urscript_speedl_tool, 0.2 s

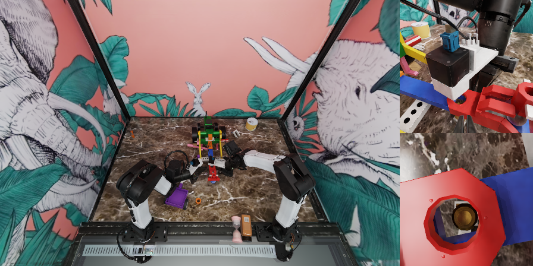R 129 862 422, -43 90 9, 20 0 98, 16. L 39 793 401, 90 20 38, 39 3 -92, 1. Camera 880, 1 77 63, 100 -2 0

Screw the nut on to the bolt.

speedl(in_tool([-0.001, 0.000, 0.002, 0.00, 0.00, 0.00]), a=5) # right
rq_move(255) # right
speedl(in_tool([0.000, 0.000, 0.000, 0.00, 0.00, 0.00]), a=5) # left
rq_move(250) # left
